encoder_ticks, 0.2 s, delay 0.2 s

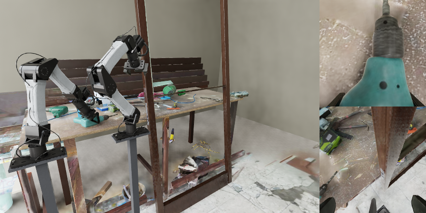R joints -63 46 84 -86 -17 -18, 112 -329 324, 55 -43 -72, -62 -79 -1, 91. L joints -43 101 53 -13 15 24, 260 -79 25, 17 -51 -84, -94 -33 1, 70. Camera -847 123 444, 81 -51 -30, -54 -84 0
1332,2573,3000,1064,1849,1843,91,1563,3196,2651,1898,2219,2319,70

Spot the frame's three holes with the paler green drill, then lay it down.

1326,2557,3007,1061,1848,1838,92,1555,3143,2756,1676,2210,2312,46
